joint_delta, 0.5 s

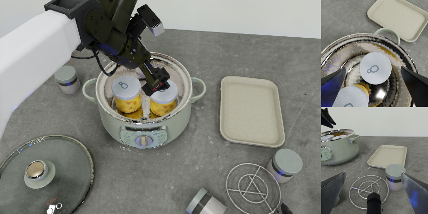R joints 2 1 1 -10 -18 3, 229 -241 140, 92 34 -20, 33 -94 -12, 89. L joints -21 123 121 -55 18 30, 483 55 183, 33 -48 -81, -83 -55 -1, 87. Camera 73 6 605, 60 6 -80, 9 -100 0

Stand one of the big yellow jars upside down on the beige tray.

L496518520486508508501
